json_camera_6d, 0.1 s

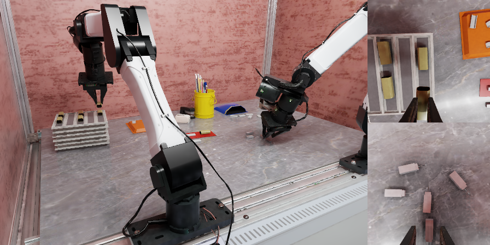R 296 42 910, -13 66 74, 97 -7 23, 31. L -281 -74 870, -10 78 61, 96 -8 25, 15. Camera 360, 0 -95 -32
{"right": {"position": [0.296, 0.042, 0.910], "rotation": [-0.201, -0.750, 0.630, 0.970, -0.066, 0.232], "gripper": 0.031}, "left": {"position": [-0.281, -0.074, 0.870], "rotation": [-0.249, -0.615, 0.748, 0.964, -0.080, 0.255], "gripper": 0.015}}

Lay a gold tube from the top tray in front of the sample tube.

{"right": {"position": [0.297, 0.052, 0.911], "rotation": [-0.197, -0.746, 0.637, 0.973, -0.069, 0.221], "gripper": 0.031}, "left": {"position": [-0.280, -0.081, 0.865], "rotation": [-0.250, -0.611, 0.751, 0.964, -0.081, 0.255], "gripper": 0.009}}
